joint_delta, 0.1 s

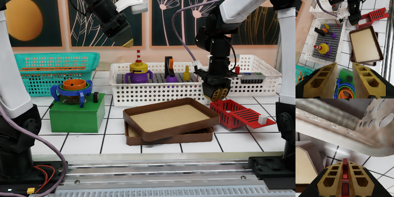R joints 21 103 69 -54 -1 -2, 304 -192 46, 2 2 -100, 38 -92 -1, 9. L joints -34 80 79 -55 16 42, 269 71 238, 30 -52 -80, -95 -21 -22, 30. Camera -572 51 403, 93 -4 -37, -4 -100 0

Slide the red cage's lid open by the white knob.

R499523493503520490491 L500500500500500500501
